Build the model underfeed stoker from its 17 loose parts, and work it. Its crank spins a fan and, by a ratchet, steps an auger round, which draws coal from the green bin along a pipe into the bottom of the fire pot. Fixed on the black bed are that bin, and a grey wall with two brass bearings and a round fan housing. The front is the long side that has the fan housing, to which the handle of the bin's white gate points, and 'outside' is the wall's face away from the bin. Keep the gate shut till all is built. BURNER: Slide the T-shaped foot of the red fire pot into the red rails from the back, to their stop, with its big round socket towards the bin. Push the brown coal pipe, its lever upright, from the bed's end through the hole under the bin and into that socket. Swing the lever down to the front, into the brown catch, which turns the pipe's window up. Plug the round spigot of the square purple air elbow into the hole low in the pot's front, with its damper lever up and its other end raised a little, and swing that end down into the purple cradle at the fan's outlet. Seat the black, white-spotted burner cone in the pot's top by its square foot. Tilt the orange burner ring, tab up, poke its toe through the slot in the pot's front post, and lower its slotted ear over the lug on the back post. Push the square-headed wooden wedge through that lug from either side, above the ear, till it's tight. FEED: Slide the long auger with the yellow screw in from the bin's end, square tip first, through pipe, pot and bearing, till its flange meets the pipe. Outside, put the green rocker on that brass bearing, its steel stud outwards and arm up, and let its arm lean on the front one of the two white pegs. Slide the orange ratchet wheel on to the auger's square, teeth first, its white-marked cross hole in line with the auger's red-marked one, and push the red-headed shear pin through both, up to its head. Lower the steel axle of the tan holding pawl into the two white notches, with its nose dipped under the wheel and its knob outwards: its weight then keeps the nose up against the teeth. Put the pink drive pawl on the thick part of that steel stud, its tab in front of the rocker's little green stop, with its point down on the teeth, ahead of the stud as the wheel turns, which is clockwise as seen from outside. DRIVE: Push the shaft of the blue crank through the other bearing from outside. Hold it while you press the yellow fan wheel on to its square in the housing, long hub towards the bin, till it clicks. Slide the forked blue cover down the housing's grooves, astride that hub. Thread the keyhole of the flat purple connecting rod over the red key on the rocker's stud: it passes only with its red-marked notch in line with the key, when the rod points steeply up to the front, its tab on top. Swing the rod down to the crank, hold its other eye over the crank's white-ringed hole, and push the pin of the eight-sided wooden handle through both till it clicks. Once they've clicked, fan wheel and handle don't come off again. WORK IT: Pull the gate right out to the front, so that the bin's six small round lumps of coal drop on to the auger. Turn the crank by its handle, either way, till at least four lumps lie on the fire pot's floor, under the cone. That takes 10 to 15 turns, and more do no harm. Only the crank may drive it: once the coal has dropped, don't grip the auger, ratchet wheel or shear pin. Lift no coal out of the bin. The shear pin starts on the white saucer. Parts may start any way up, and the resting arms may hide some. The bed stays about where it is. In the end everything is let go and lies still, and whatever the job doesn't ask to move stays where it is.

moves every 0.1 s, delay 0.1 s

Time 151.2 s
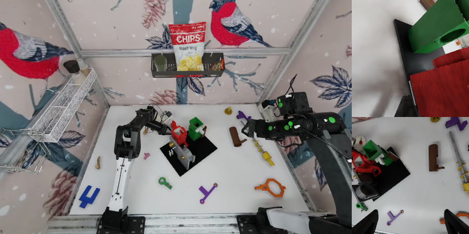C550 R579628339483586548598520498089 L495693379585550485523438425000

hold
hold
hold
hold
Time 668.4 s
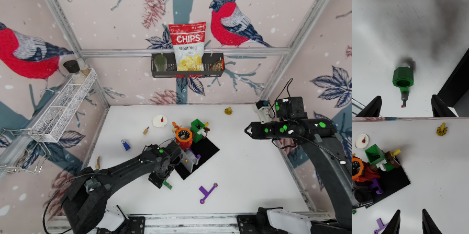C550 R578632344481582554598515512030 L485687311502600502557497582066

R504491490492509500500 L491506498500498504500
R503493490493508500500 L490505497500498505500
R503492491494507500500 L489505496499499505500
R502493494496506500500 L489504495499499505500
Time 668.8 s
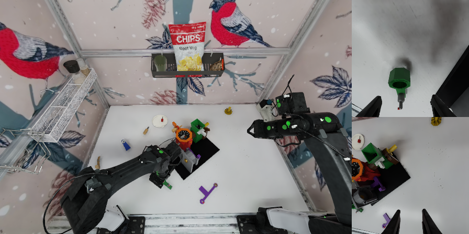C550 R580629340485586548599517501030 L485688312503600504555495583066

R501495497498503499500 L488504495499499506500
R500496498 L488504494498499506500
R498494499502500501500 L488503495498499506500
R496490500505499503500 L488503495498499506500
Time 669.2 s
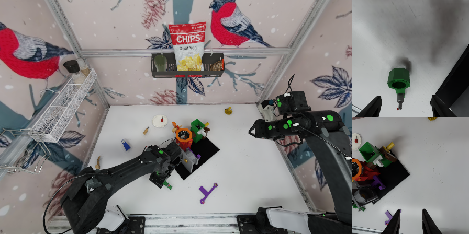C550 R580629339486588546598517497030 L485688312503600504555495583066

R495490500505499503500 L488503495498499506500
R496490500505499502500 L488503494498499506500
R496491501505499501500 L488503494498499506500
R497493502504499501500 L489503494498499506500
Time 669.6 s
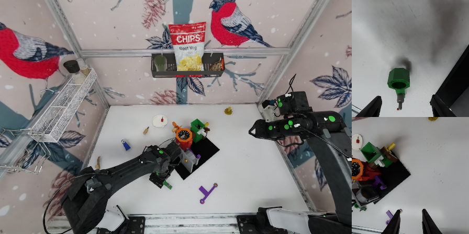C550 R580629339485587547598518497030 L485688312503600504555495583066

R497493502504499501500 L489503494498499505500
R497493502504499501500 L489503494498499505500
R497493502504499501500 L489503494498499505500
R497493502504499501500 L489503494498499505500
R497493502504499501500 L489503494498499505500
R497494501504499501500 L491502495498499505500
R498495501 L492502495499500504500
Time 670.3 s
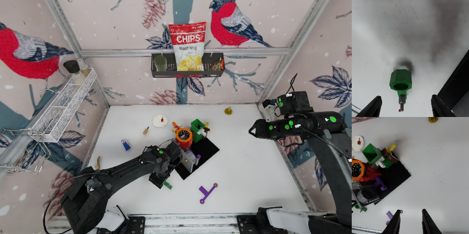C550 R580628339485586548598519498030 L485688312502600504555496583066

R498498500 L492502496499500504500
L492502496499499504500
L493501497499499504500
L493501496499499503500
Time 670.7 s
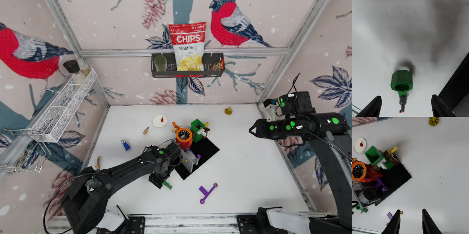C550 R579627339484585550598519498030 L484689312501600504555496583066

L493501497499500503500
L493501497499500503500
L493501496499500503500
L494501496499500503500
L494501496499500503500
L494501497499500503500
L493501497499500503500
L493501497499500503500
L494505496499500503500
L494508495499500503500
L495514496499500503500
L497516498
L499516499
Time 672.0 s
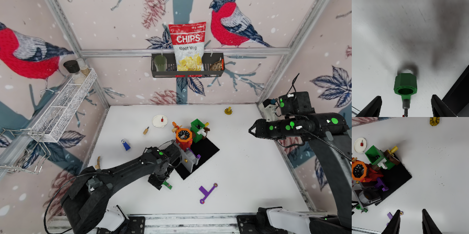C550 R579627339484585550598520499030 L483692311500600502555499584066

L499512499
L500510500
L499510500
L499511500
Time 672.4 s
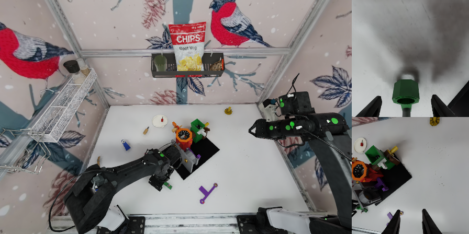C550 R579627339484585550598520499030 L483694311500600502555498584066

L498511499
L498509499
L498507499
L498505500
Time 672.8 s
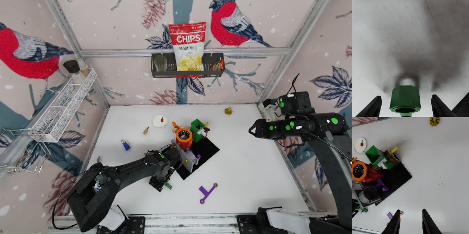C550 R579627339484585550598520499030 L483697311500600502555498584066

L498504499
L497503499
L497503498
L497503498
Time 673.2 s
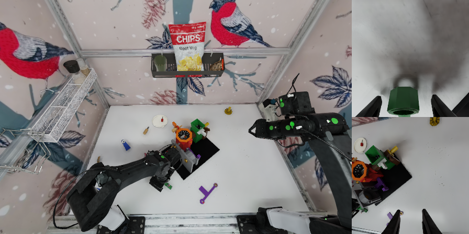C550 R579627339484585550598520499030 L484698311500600503555497584066

L496503498
L496503498
L496502498
L496502498
L496502498
L496502498
L496502498
L496502498
L497502498
L498501498
hold
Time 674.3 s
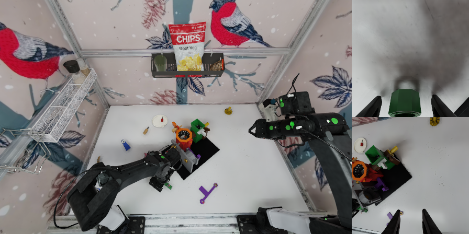C550 R579627339484585550598520499030 L483698311499600503555498584066

L499500499499500500460
L499500499499500500460
L499500499499500500460
L499500499499500500467
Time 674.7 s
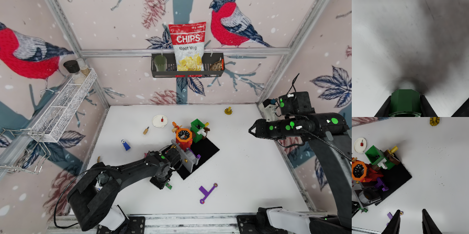C550 R579627339484585550598520499030 L483698311499600503555498584034

L499500499499500500467
L499500499499500500467
hold
hold
hold
L500500498
L500500498
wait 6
R498502500500497496500 L502490500501500499490
R496505500501495493500 L504480502502500498490
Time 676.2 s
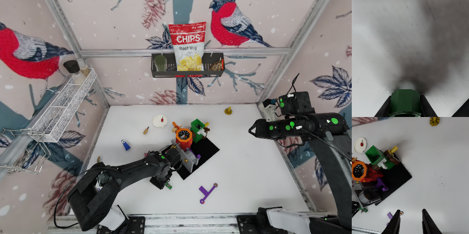C550 R579627339483585550598520499030 L483698310498600502555499584034

R489507500505491488500 L500474508502501497490
R486508501508489485500 L498469515504502496490
R482505503513487483500 L493467521504502495490
R481502506516487482500 L487468523503502495490
